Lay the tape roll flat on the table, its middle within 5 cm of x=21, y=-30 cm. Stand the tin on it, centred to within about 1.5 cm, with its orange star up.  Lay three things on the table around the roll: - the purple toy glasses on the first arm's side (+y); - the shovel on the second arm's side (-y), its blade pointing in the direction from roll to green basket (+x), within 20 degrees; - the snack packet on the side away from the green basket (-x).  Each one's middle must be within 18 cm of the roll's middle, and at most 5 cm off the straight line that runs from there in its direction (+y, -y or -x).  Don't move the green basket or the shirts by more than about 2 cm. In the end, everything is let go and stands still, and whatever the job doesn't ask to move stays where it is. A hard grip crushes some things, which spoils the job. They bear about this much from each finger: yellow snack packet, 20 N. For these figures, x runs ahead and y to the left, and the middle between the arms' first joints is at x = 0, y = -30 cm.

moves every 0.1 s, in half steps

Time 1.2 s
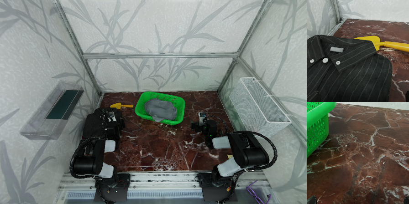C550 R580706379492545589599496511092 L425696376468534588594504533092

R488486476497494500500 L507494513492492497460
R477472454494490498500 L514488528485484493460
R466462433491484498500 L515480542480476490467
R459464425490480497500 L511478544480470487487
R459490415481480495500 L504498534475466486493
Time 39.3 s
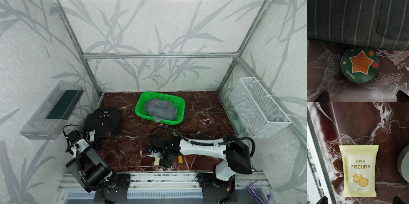C550 R513707308483598505518498598068 L399713333494592539598498519073

R569416516501540508500 L483504548511516506500
R581438520503548510500 L484506546511510506500
R592458515501554508500 L484510543511508506500
R595476515501556508500 L488514541509506505500
R588480517501558511500 L489518537508502503500
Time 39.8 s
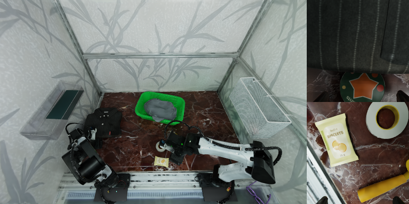C550 R530698312481597512547498588068 L398718339495591541599500513073

R557480514503544510500 L491510528506502502500
R547480514503540510500 L492504519506500502500
R542482515503538510500 L495498514
R547486514503538510500 L497498510
R534482511503530510500 L499500507
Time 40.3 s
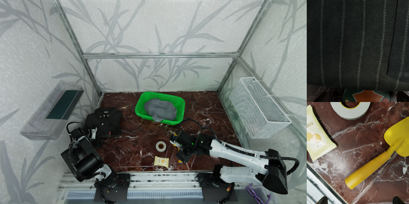C550 R539698314481597517565499576068 L396719342494590542599501512073

R527482508504524508500 L501500506
R524484508502522507500 L502500504
R527484508502522507500 L502500504
R524484508504520508500 L502500504
R521484506505518506500
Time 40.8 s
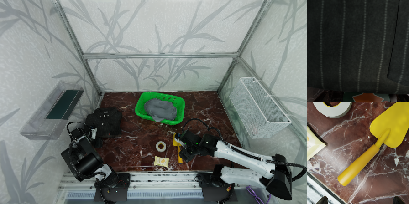C550 R545698316481596520574500567068 L396719342494590543599501512073

R519484505504518505500
R519484508504518505500
R518484506504518505500
R512486504504512505500
R506486502504508505500
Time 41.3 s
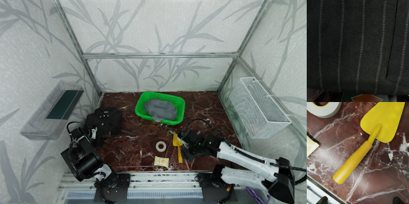C550 R547697316482596522579501562068 L397719342494590543599501512073

R503486502504508505500
R502484504504506505500
R502484504504506505500
R502486504502504504500
R499490504
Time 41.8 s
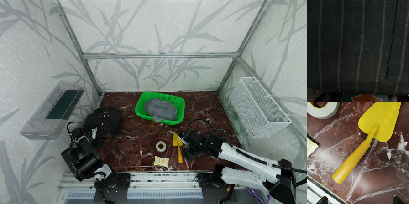C550 R548697316481596523580501560068 L397719342494590543599500512073

R498492503
R495492504
R495492504
R495492504
R496494502
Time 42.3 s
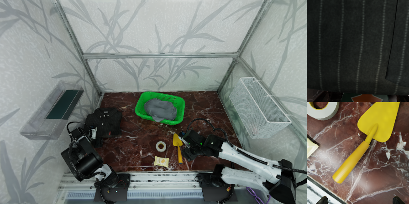C550 R548696317481595523580501559068 L397719342494590543599500512073

R497496500
hold
hold
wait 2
R522490504502516501495 L500498500500500500495
R545480510503532502495 L500498500500500500495
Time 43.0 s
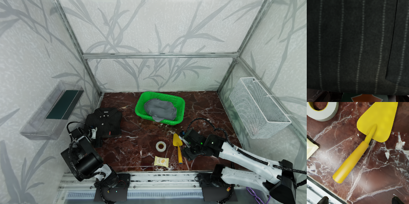C550 R548695317481595523581502559066 L397719342494590543599500512071

R565476515505546504494 L500498500500500500494
R572478515505552504494 L500498500500500500494
R573488514503552502494 L500498500500500500494
R573494511504552501494 L500498500500500500494
R571500510504552501494 L500498500500500500494
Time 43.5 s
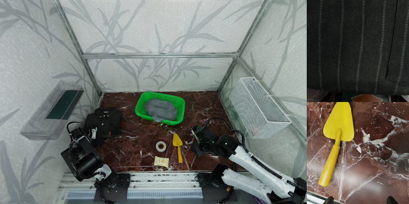C550 R562689321486593534596505527054 L397719342494590543599500512059

R571506510504552501494 L500498500500500500494
R572512508503552500494 L500498500500500500494
R571516507503552500494 L500498500500500500494
R568518507503552500494 L500498500500500500494
R568518507504552498494 L500500500500500500494
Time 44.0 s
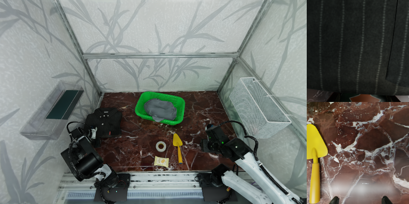C550 R575688325496590543599509492043 L397719342494590543599501512049

R568518507504552498494 L500500500500500500494
R566516506504552498500 L500500500500500500494
R568516504506552499500 L510484477500500500495
R566516503506550499500 L517466455500500500495
R567516499506552499500 L539456444500500500507
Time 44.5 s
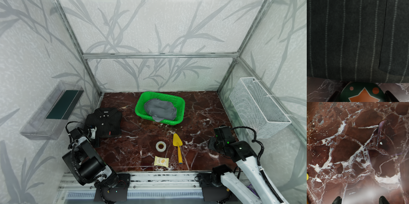C550 R588688326510589545590511459038 L397714341492589545599503513047

R566512500507550498500 L560466433
R565512497507550498500 L576476438492504491500
R565512495505552496500 L577472446490504490500
R565510492507552498500 L579470460490506490500
R564510489507552498500 L583468465490506490500
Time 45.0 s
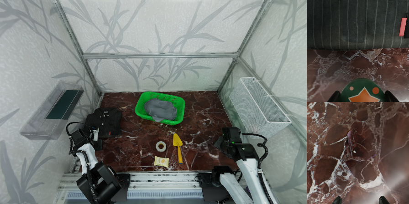C550 R601688324525588541571513431038 L409703333493588547600503509047

R563510483505552496500 L586480471489504491500
R563510481505552496500 L584488474489504494500
R561510477502552497500 L582502475491502495500
R559510473502552497500 L578512474490498497500
R557510469501552498500 L576520473488496499500
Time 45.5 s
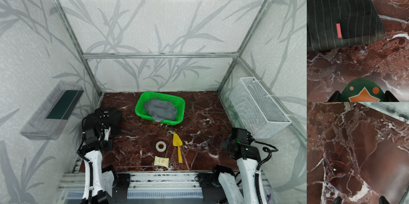C550 R613688319537587532542515411038 L429697332502587549600501495047

R555510464498552499500 L574526474487496500500
R553512460497552500500 L568526477489494501500
R549510460496550502500 L562524482490490503500
R546508454495550504500 L558522487492488504500
R542506452495550504500 L555520492494486505500
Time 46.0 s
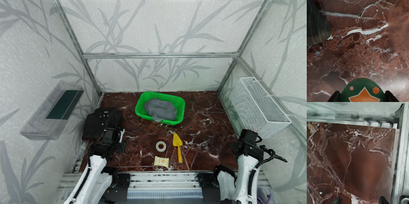C550 R623690311543589516508514401038 L450698329510589545598498482047

R536502450495550506500 L555518494497486508500
R535500449495548506500 L556514500499486507500
R529500446494548508500 L559504508505486506500
R524502446494548511500 L562494518512486504500
R520504445496546512500 L568486520514486501500
